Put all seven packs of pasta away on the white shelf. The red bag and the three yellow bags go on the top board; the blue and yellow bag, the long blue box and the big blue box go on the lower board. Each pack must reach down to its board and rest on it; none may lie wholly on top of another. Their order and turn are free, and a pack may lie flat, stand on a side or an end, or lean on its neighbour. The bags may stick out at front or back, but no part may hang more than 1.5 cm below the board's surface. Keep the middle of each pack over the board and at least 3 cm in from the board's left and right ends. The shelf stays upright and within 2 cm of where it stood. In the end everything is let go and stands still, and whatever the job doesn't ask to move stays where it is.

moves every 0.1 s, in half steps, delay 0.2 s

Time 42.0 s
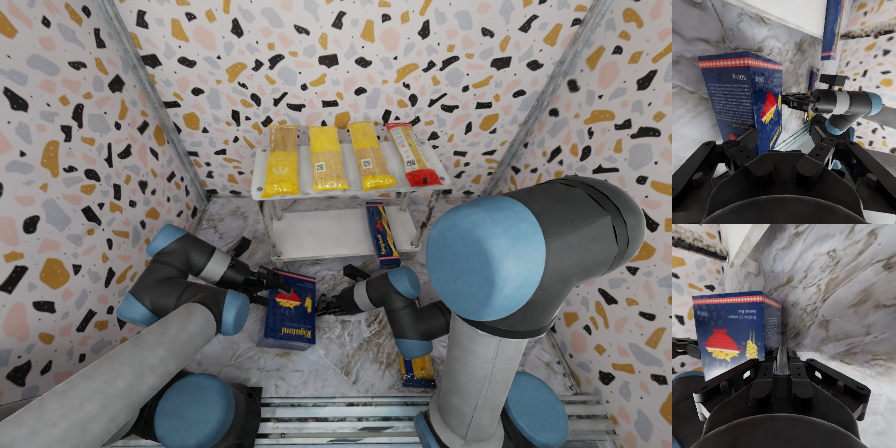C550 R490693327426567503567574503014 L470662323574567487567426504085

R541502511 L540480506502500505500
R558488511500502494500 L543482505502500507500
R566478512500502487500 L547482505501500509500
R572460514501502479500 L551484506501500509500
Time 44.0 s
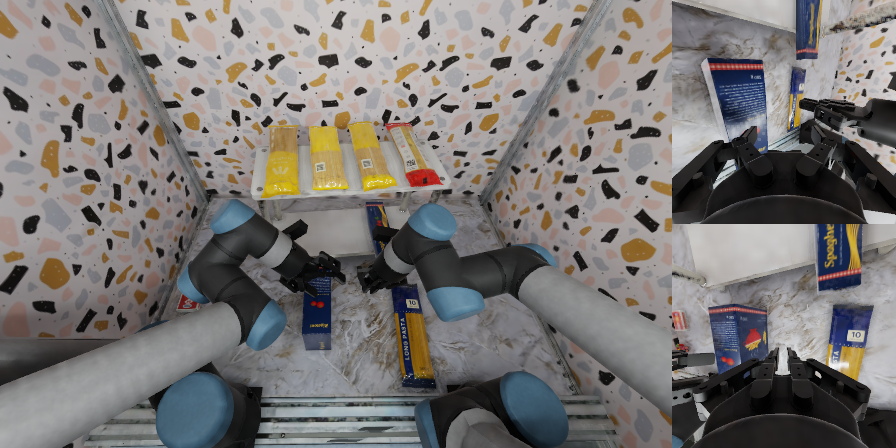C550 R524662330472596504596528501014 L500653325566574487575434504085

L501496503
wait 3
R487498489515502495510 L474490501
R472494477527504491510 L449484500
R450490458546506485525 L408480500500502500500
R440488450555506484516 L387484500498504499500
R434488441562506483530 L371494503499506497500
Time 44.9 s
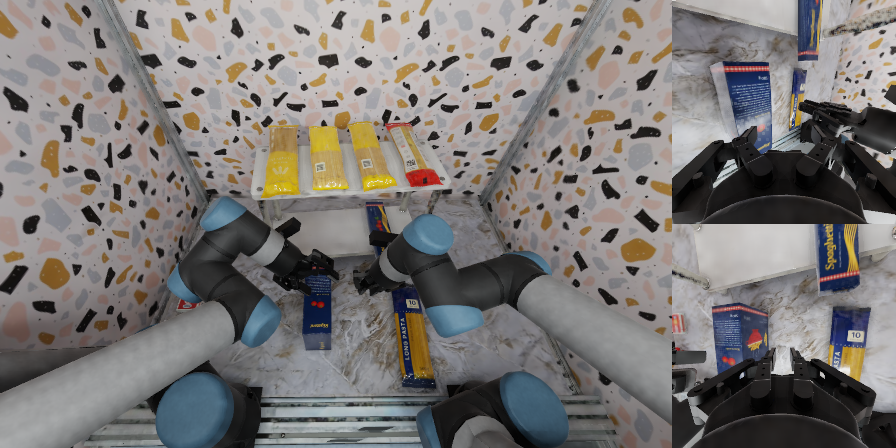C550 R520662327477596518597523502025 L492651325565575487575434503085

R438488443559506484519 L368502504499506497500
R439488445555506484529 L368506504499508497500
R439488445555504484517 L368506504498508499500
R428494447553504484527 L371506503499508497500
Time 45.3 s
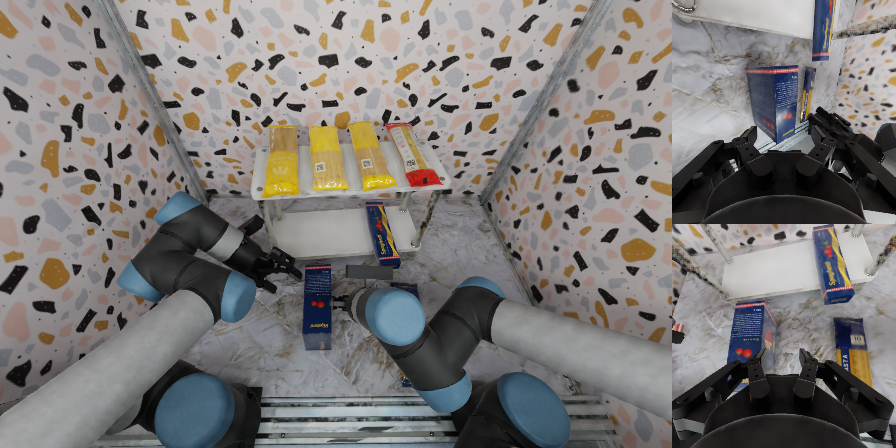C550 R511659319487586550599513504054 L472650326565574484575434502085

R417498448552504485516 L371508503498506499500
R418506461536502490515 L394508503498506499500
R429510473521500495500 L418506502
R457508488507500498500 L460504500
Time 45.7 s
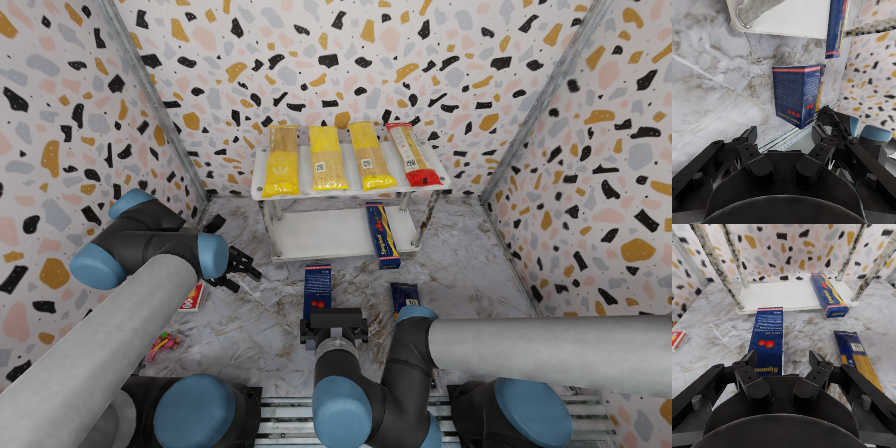C550 R497659310498564577600501502083 L446652326565573480575433499085

R478504492 L483500500
R494500493 L499500502
R495500492
R495500492
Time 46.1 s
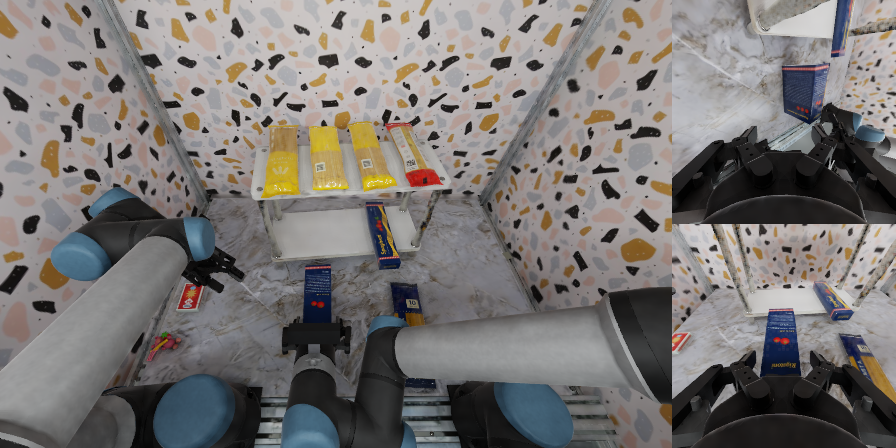C550 R492660310499561579600500501085 L441652326565573479575433498085

R494498493
R497498497
R499500497
hold
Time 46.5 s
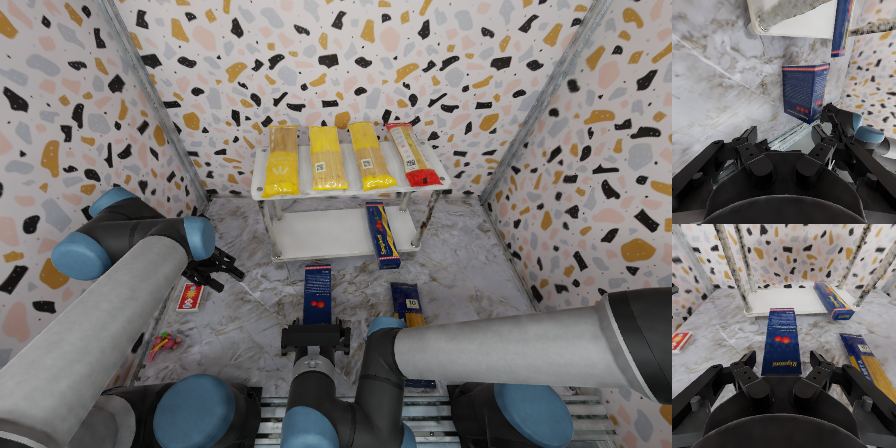C550 R492660309499561579600500502085 L441652327565573479575433498085

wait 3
R499512519
R497524537500498500500
R498538540
R500544530
R503546516
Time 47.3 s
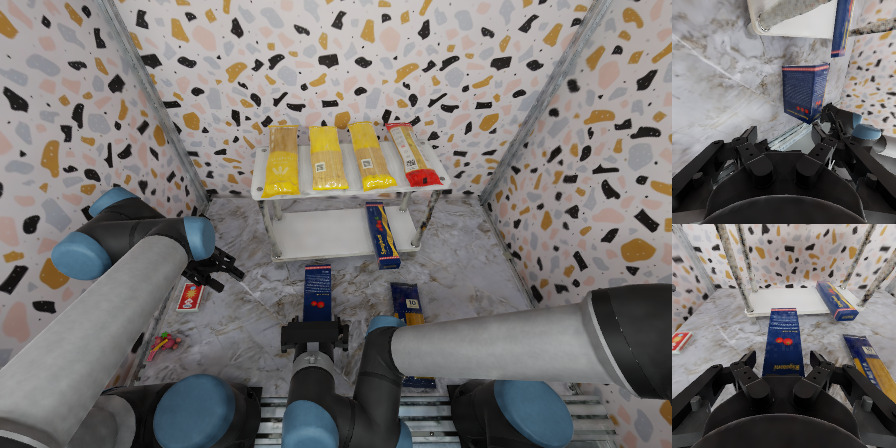C550 R491663313497561579600500504085 L441652327565573479575433498085

R504546512
R505540508
R505536508
R505524508
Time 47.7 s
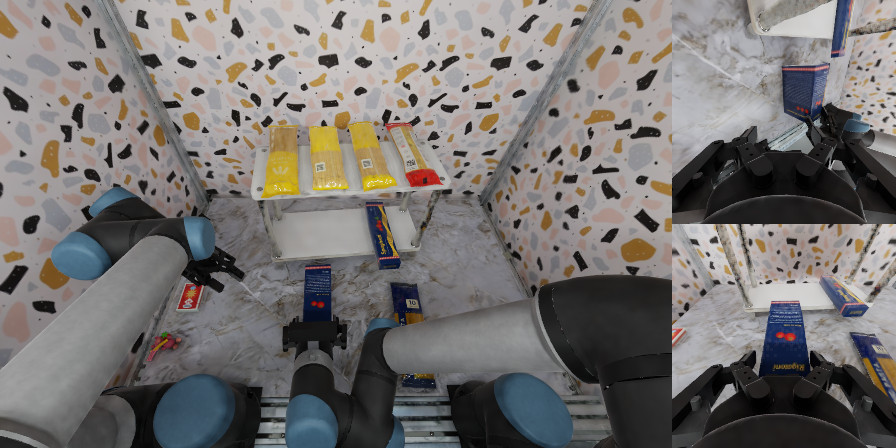C550 R490670314497561579600500504085 L441652327565573479575433498085

R505514508
R505504508498502499460
R505500508498502499460
R505496508498502499460
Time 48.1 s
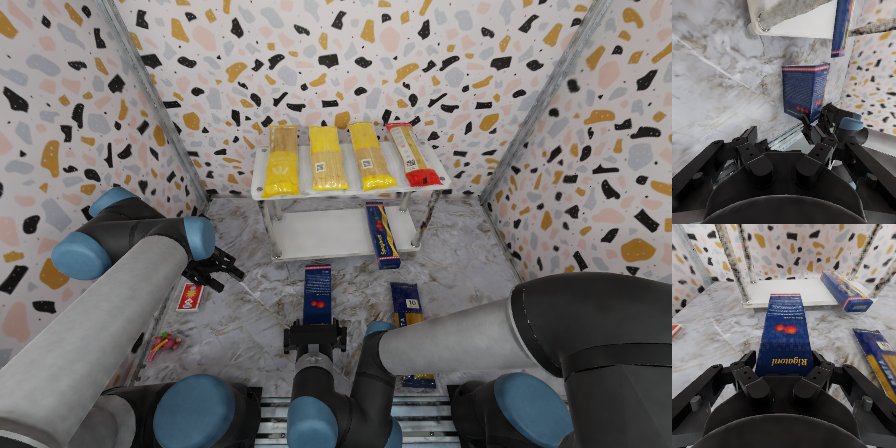C550 R490673314497561579600500504083 L441652327565573479575433498085

R504494508500502500460
R502494505500500500460
R500496504500500500460
R500496504500500500460
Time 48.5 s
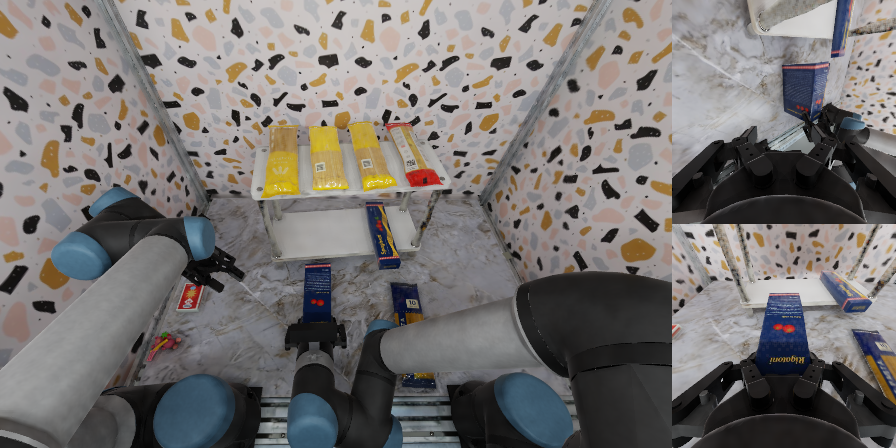C550 R491673314497562579600500504064 L441652327565573479575433498085

R500496504500502500460
R500496504
R501496503
hold
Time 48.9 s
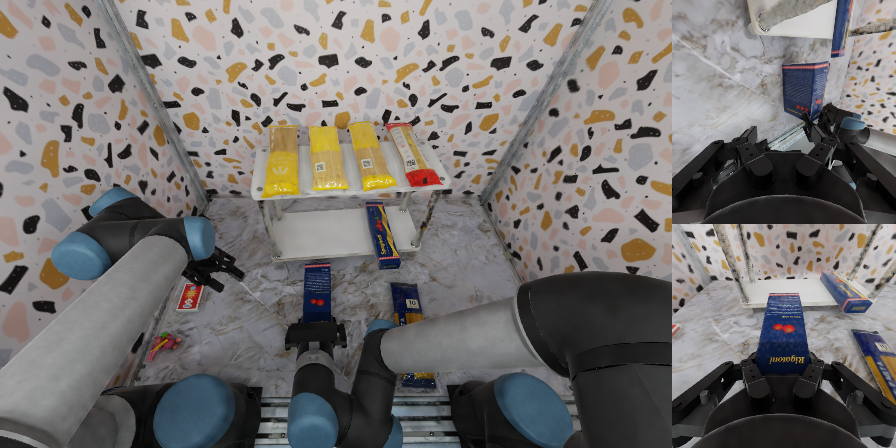C550 R491673314498562579600499504064 L441652327565573479575433498085

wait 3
R499474502
R497450501
R491420501501498503490
R483408500502496501490
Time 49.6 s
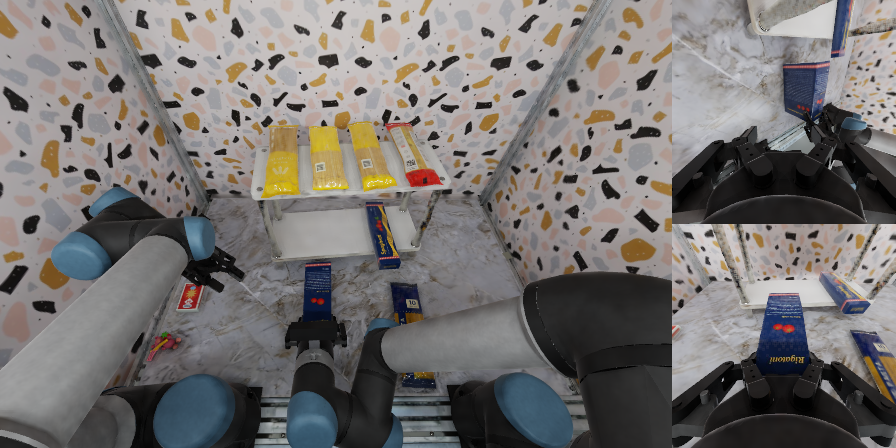C550 R491669315498562579600499503063 L441652327565573479575433498085

R475408499500494500490
R468418499500492500490
R478452496499494502490
R487480495
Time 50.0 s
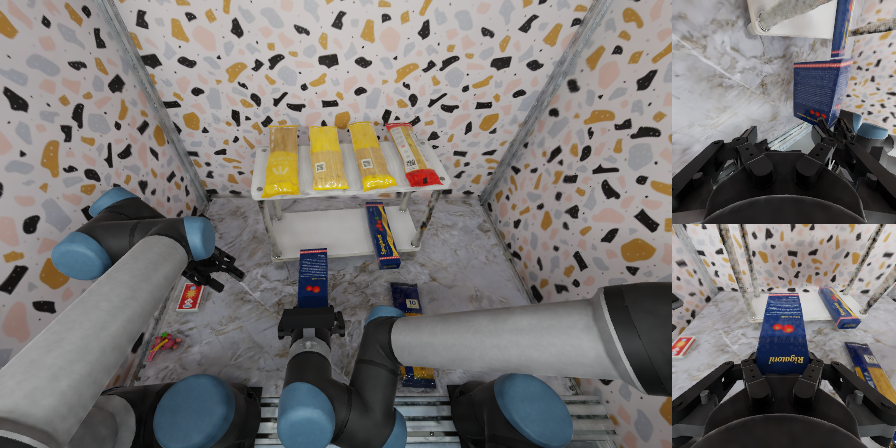C550 R488655315496562579600499505063 L441652327565573479575433498085

R496500492
R496500494
R496500494
R496500494
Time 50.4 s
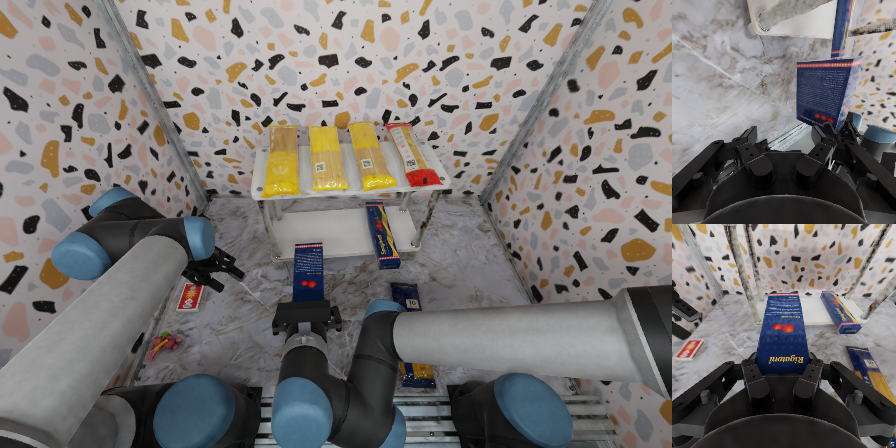C550 R487651315495562579600500506062 L441652327565573479575433498085

R496500494
R498500495
R497500497
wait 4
R499500521
R495500543
R491500582500498500490
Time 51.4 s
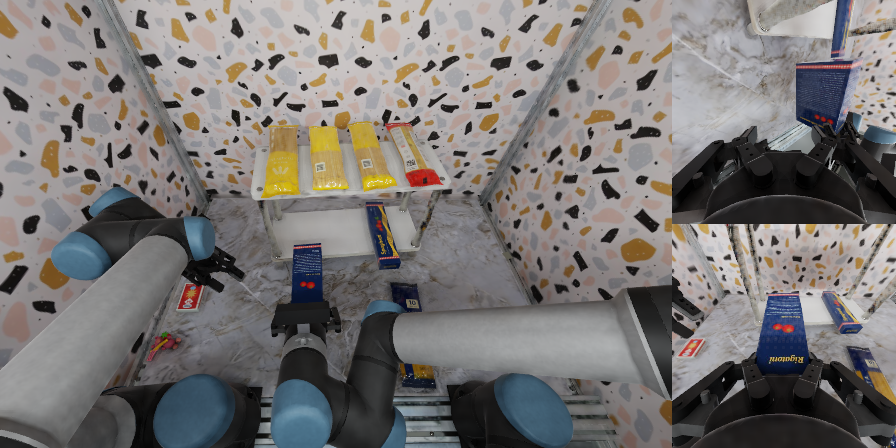C550 R486651315494562579600500507062 L441652327565573479575433498085

R491500605
R491502627501498498490
R492502631
R492502631
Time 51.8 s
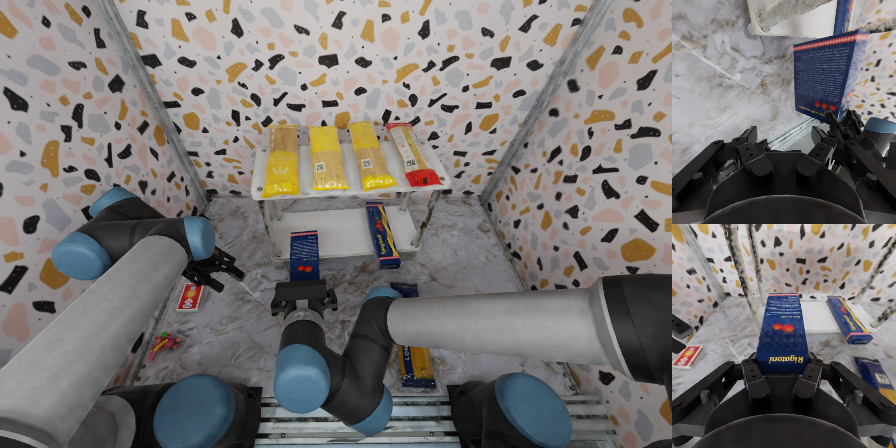C550 R483651331492562578600500509063 L441652327565573479575433498085

R492502629500500500490
R495504628
R496506626
R498510614
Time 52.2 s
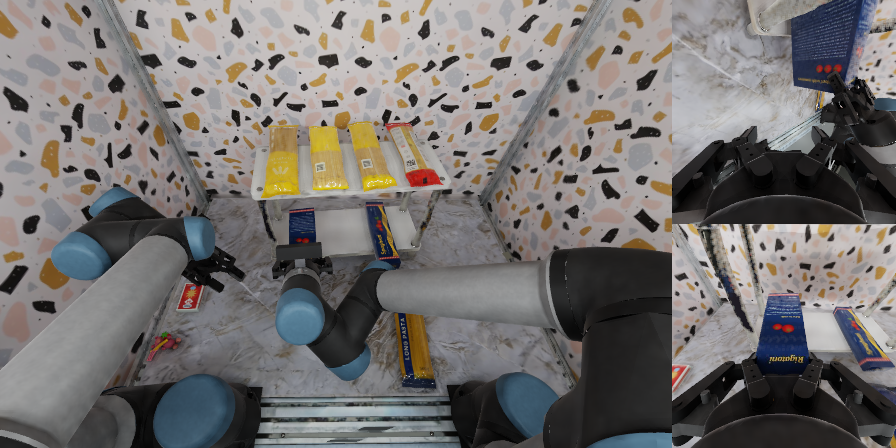C550 R481651349492562578599500511062 L441652327565573479575433498085

R498514602
R505520568
R506522541
R509518516
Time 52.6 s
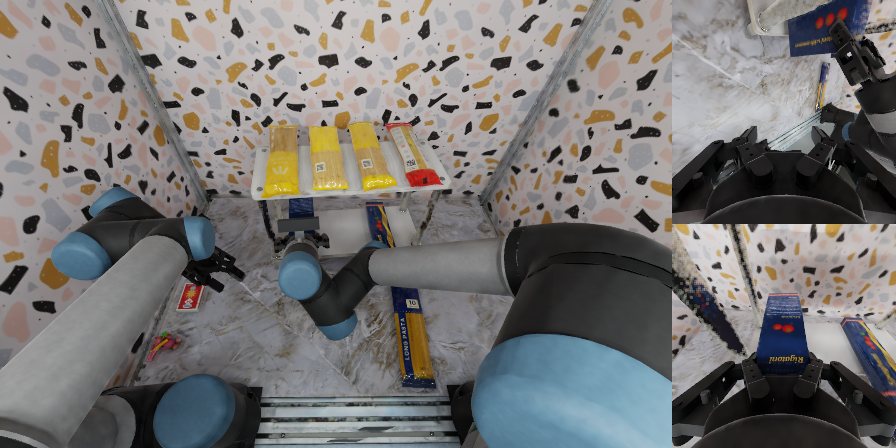C550 R479654369491562578599499511062 L441652327565573479575433498085

R510512514
R510504512500504500522
R511502511500504500522
R511500511500504500522
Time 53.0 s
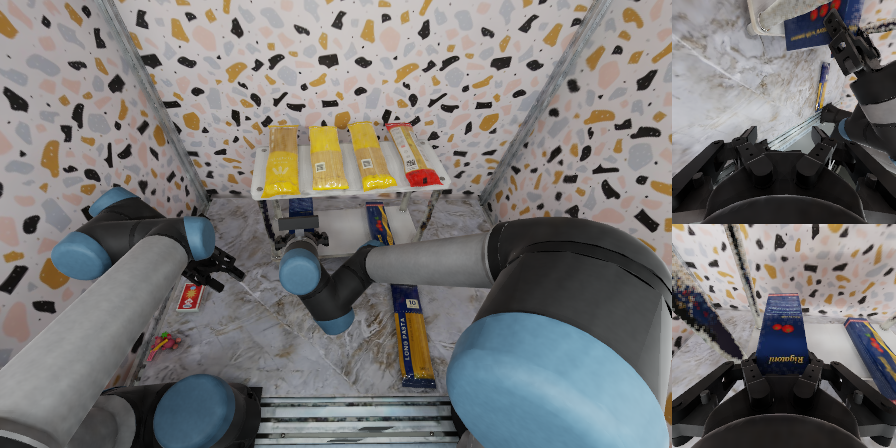C550 R479656370491562578599500511063 L441652327565573479575433498085

R509500510500502500517
R510502508500502500505
R506502507
R505502504
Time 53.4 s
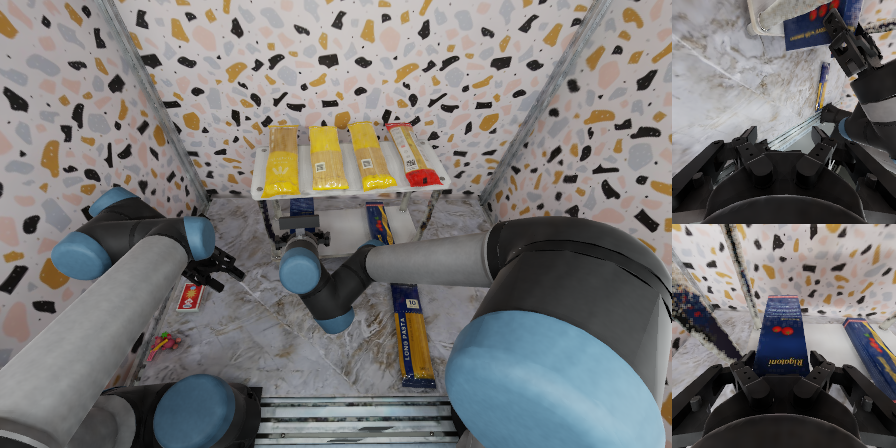C550 R479656370492561579599500510085 L441652327565573479575433498085

R503502503
hold
hold
hold
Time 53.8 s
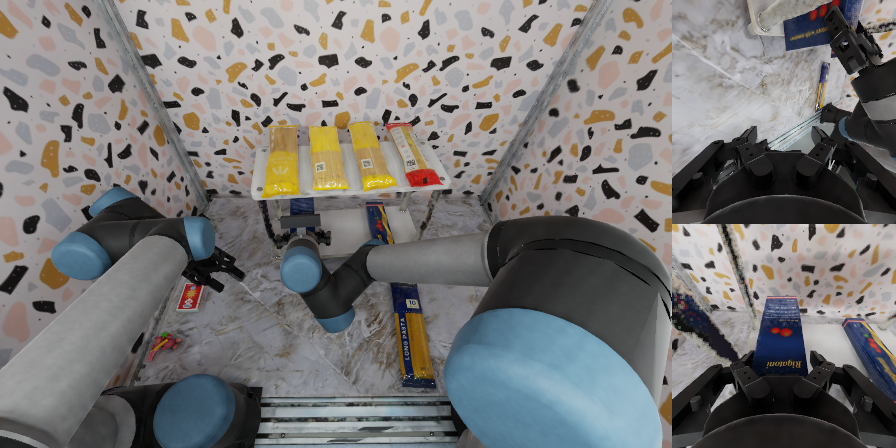C550 R480656371492561579600500510085 L441652327565573479575433498085

R503496475
R506490449
R513490402497500501500
R516496371
R548508364484498503500
R575518379473498505500
